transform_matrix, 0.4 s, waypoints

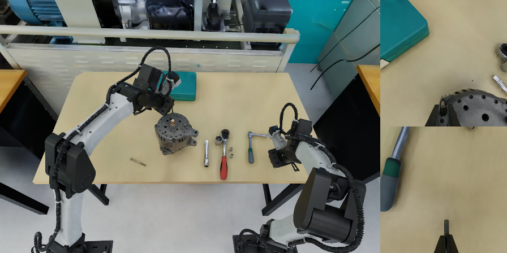R 298 -405 58, 31 -1 -95, 21 -97 8, 3. L 480 3 189, 47 -47 -75, -69 -72 2, 8. Camera -82 -37 844, 57 -4 -82, -4 -100 2
right matrix: 0.927 0.214 0.308 0.298 0.227 -0.974 -0.008 -0.405 0.298 0.077 -0.951 0.058; gripper: 0.003
left matrix: 0.550 -0.692 0.468 0.480 -0.511 -0.722 -0.466 0.003 0.661 0.017 -0.750 0.189; gripper: 0.008

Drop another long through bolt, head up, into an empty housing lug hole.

right gripper: 0.000
left matrix: 0.561 -0.691 0.455 0.484 -0.516 -0.722 -0.460 0.003 0.647 0.023 -0.762 0.177; gripper: 0.000
